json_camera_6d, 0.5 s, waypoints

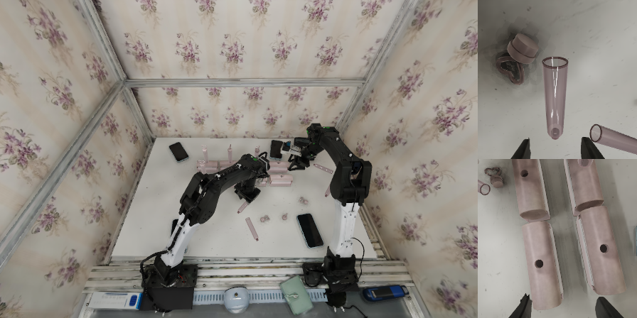R 251 28 955, -53 50 68, 17 -72 67, 53. L 30 188 901, -8 69 72, 76 50 -41, 41. Camera 875, 1 -63 -77
{"right": {"position": [0.251, 0.028, 0.955], "rotation": [-0.831, -0.470, -0.299, 0.170, -0.724, 0.668], "gripper": 0.053}, "left": {"position": [0.030, 0.188, 0.901], "rotation": [0.641, -0.516, 0.568, 0.764, 0.502, -0.406], "gripper": 0.041}}

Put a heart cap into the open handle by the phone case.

{"right": {"position": [0.306, 0.121, 0.904], "rotation": [-0.881, -0.434, 0.189, 0.455, -0.666, 0.591], "gripper": 0.043}, "left": {"position": [0.031, 0.188, 0.901], "rotation": [0.641, -0.516, 0.568, 0.764, 0.502, -0.406], "gripper": 0.042}}
